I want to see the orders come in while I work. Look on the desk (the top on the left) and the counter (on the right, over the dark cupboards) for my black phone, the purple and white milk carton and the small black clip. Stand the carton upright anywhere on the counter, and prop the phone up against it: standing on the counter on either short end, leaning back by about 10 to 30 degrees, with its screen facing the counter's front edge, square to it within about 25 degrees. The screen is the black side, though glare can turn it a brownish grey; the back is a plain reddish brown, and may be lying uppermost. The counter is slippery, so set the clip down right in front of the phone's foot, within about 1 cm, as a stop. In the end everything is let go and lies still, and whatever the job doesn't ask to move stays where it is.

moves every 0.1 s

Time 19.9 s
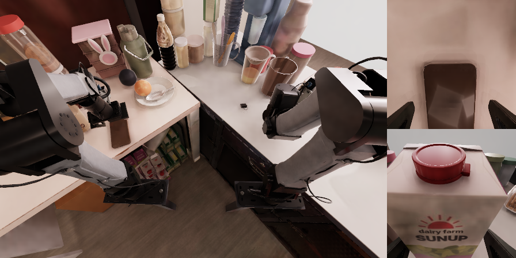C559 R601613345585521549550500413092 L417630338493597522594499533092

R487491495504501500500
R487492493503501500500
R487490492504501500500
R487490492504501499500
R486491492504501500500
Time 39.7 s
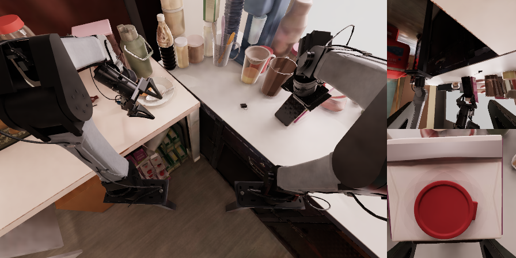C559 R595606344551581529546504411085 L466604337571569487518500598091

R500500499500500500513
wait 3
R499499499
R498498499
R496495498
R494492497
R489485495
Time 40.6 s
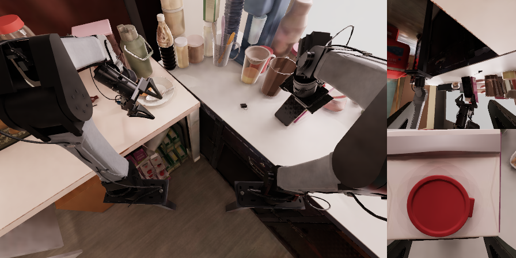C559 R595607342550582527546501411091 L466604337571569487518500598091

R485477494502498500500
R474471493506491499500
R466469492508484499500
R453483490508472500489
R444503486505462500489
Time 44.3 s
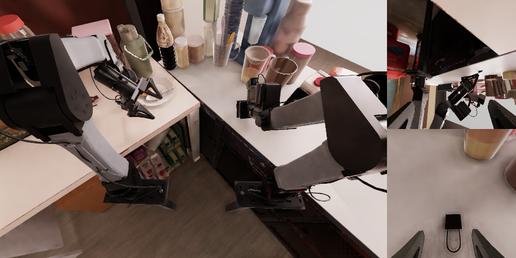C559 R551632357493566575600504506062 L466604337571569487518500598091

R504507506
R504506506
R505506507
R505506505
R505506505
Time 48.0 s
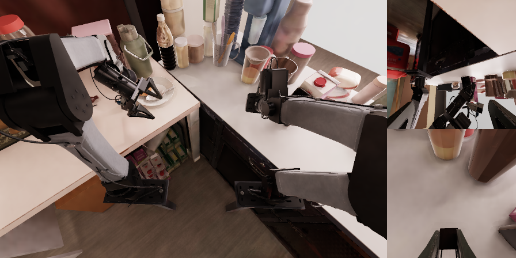C559 R560620351516572567597500476023 L466604337571569487518500598091

R547472472510556498490
R549489470511558498490
R546506470511555497490
R542519471511551497490
R531521477509540497490
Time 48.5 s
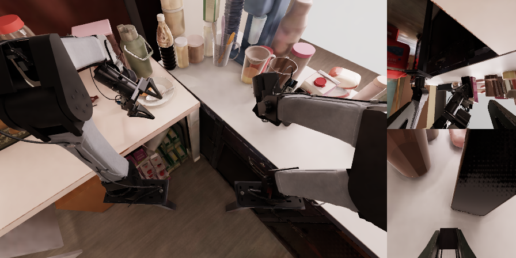C559 R575623340555571545565498424023 L466604337571569487518500598091

R524520479508530497490
R515509486507520496490
R511501491506513496490
R508496495505508496490
R506495496504505497490
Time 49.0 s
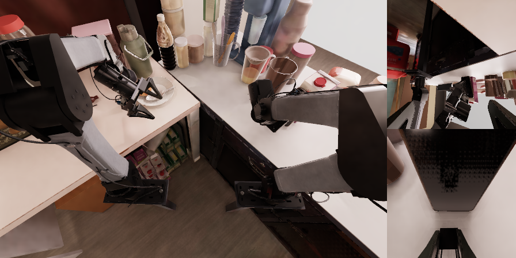C559 R579628337563569537550501413023 L466604337571569487518500598091

R506496496503504497490
R505496496503504497490
R504497497502503497490
R503497499502502498490
R501498500
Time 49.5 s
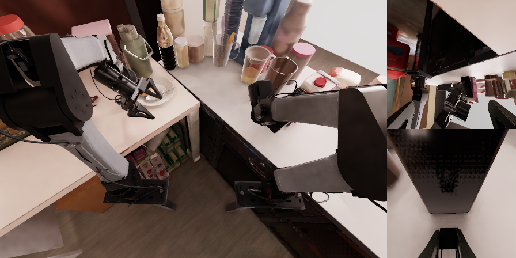C559 R581627336566566536547501412023 L466604337571569487518500598091

hold
hold
hold
hold
R501503501
R503507502
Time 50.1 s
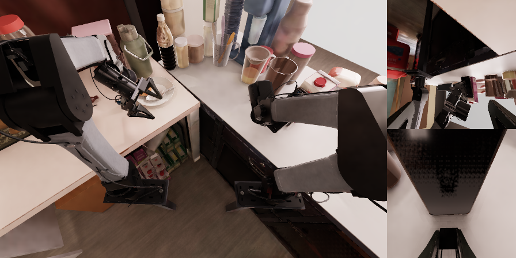C559 R581627337566565537546503411023 L466604337571569487518500598091

R507512502
R509517500497498500490
R507519498494497500490
R505518497492496500490
R504516499493496501490
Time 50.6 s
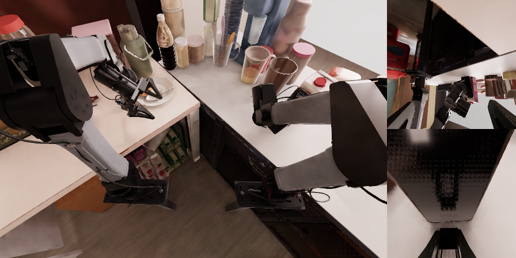C559 R584630338567564539545506411023 L466604337571569487518500598091

R504515500494496501490
R503516499494497501490
R501514499494497501490
R501513499495497501490
R502513500495497501490
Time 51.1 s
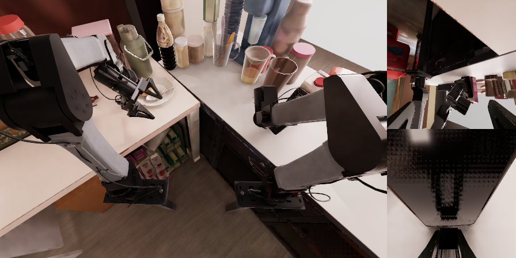C559 R585633339567564539546506412023 L466604337571569487518500598091

R502512499495497501490
R501511498494497501490
R499508498495498501490
R499508498495498501490
R499507499496498501490
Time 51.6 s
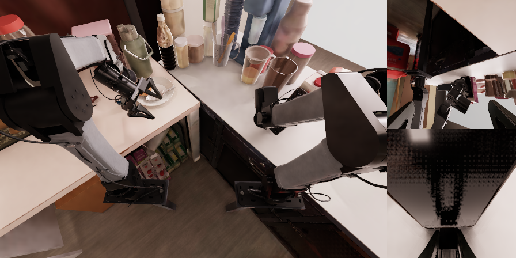C559 R586634339567564538547504412023 L466604337571569487518500598091

R499507499496498501490
R499506499497498501490
R500504500
hold
hold
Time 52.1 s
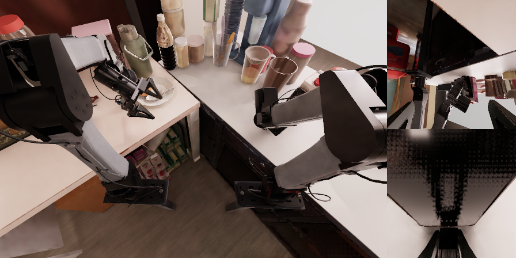C559 R586636338565566537548502412023 L466604337571569487518500598091

hold
hold
R500500500500500501538
R500500499500500501538
R500500500500500500522
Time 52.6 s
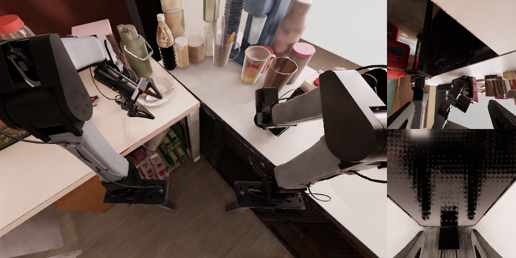C559 R586636339565566538548502413059 L466604337571569487518500598091

R500499499
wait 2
R499498499
R498497499
R496495498
R494491498
R489483497
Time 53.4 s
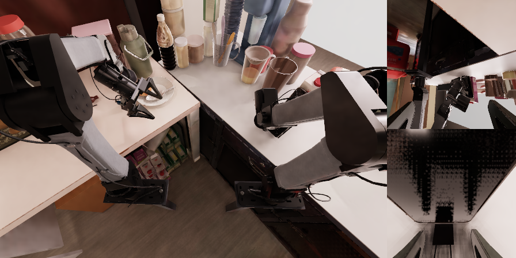C559 R585636336565568535549498413059 L466604337571569487518500598091

R485477497504501500500
R481463498507502500500
R479450499509503500500
R477444503512503500500
R476445504515504500500
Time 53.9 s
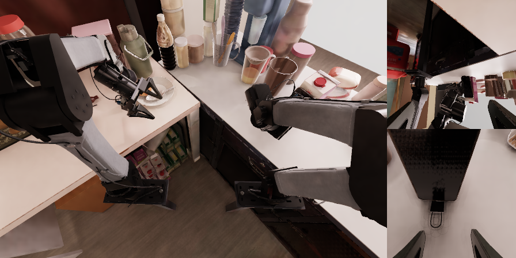C559 R577624328565569532551492414059 L466604337571569487518500598091

R480462502513504500500
R483475503513505501500
R490484505511504501500
R494486508511504501500
R497486509509503501500
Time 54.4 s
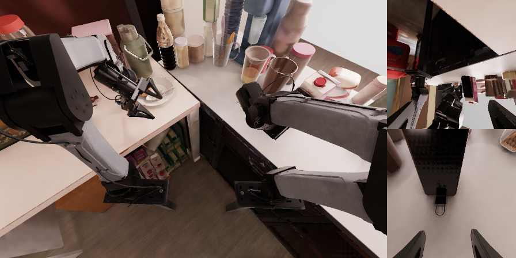C559 R573620327565568534549497413059 L466604337571569487518500598091

R497487509508502500500
R497487509507501500500
R497487509507501500500
R497489507505501500500
R498493504503500500500
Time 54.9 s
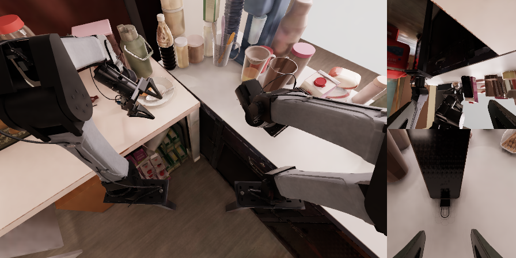C559 R572617328566566537548501412059 L466604337571569487518500598091

R499497502
hold
hold
hold
hold
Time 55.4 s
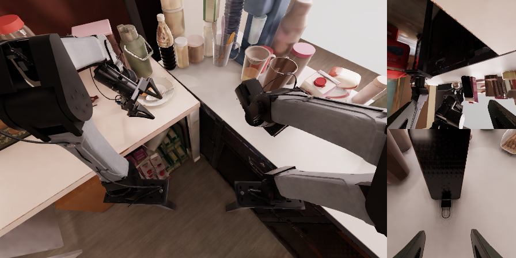C559 R572616329566566537548502412059 L466604337571569487518500598091

hold
hold
hold
hold
hold
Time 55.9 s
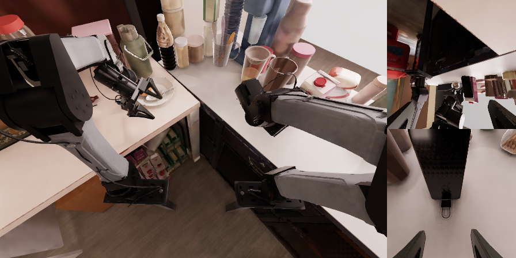C559 R572616329566566537548502412059 L466604337571569487518500598091

hold
hold
hold
hold
hold
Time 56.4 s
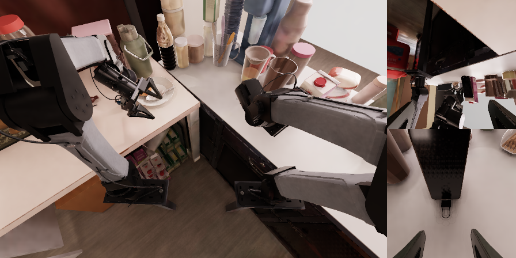C559 R572616329566566537548502412059 L466604337571569487518500598091

done
